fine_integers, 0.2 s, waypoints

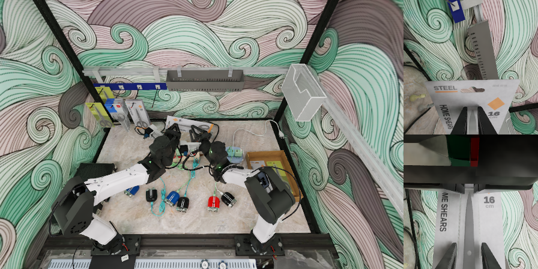R 420 -19 283, 80 58 18, -1 -29 96, 29. L 420 58 306, 99 -11 -2, -1 -31 95, 12. Camera -108 -69 883, 64 1 -77, 0 -100 -1
42038,-1854,28298,9565,14336,19428,2903,41985,5795,30569,14902,9614,13461,1190

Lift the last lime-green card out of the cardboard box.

41507,-2591,28199,9666,14299,19377,4582,42321,5955,30687,14883,9621,13452,608
